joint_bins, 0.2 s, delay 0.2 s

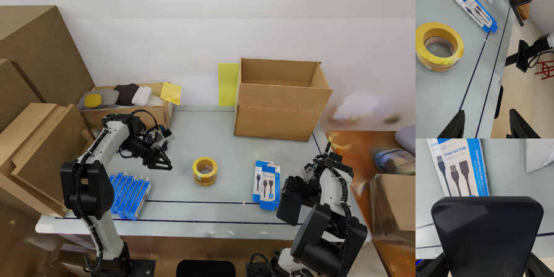R joints -30 82 61 -66 -19 -7, 242 -343 112, 21 25 -95, -36 -88 -31, 79. L joints -2 108 98 -92 51 61, 311 125 207, -16 -77 -62, -79 -28 55, 48. Camera -128 -42 850, 66 3 -75, 3 -100 -1

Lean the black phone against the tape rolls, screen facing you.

145 114 113 149 125 166 102 127 126 125 133 128 124 128
